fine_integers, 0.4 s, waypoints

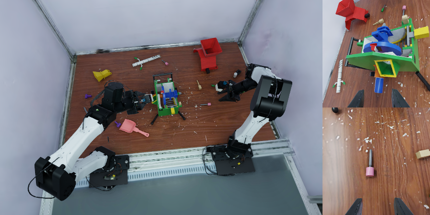R 283 -303 74, 10 64 -76, 99 -8 6, 37. L 234 101 204, 49 -68 -54, -82 -15 -55, 32. Camera -199 45 936, 46 -2 -89, -9 -100 -2
28321,-30295,7438,-18961,-17852,-7569,3660,23424,10145,20384,17977,-19749,14412,3201

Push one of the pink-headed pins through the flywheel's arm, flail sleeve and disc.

27199,-29389,5238,-19121,-17581,-6766,3720,23379,10136,20397,17877,-19803,14469,3200
